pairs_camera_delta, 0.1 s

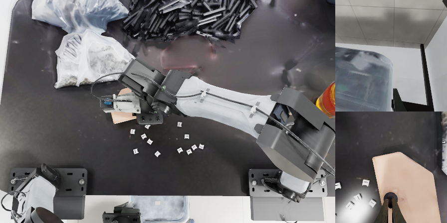R -79 -4 830, -41 19 89, -8 -98 18, 7. L -105 268 901, 15 -32 94, -99 2 16, 6. Camera 865, 0 -22 -98

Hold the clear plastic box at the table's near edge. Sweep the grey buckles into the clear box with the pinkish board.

R: position x=-4 y=-2 z=+15 rotation rx=-0.5 ry=+0.3 rz=-1.5 grip=-3 | L: position x=-7 y=-2 z=-4 rotation rx=-0.5 ry=+0.5 rz=-0.4 grip=-6
